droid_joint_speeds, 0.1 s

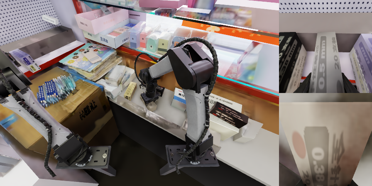R joints 27 121 71 -43 0 -1, 310 -75 30, -5 -1 -100, 46 -89 -1, 42. L joints 48 125 102 -4 -11 -5, 398 726 264, 44 78 -44, 87 -49 -1, 46. Camera -104 5 624, 65 -2 -76, -2 -100 1

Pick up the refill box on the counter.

[0.05, -0.35, 0.42, 0.04, -0.54, -0.20, 0.69, -0.01, -0.21, -0.27, 0.15, -0.01, -0.03, 0.30]
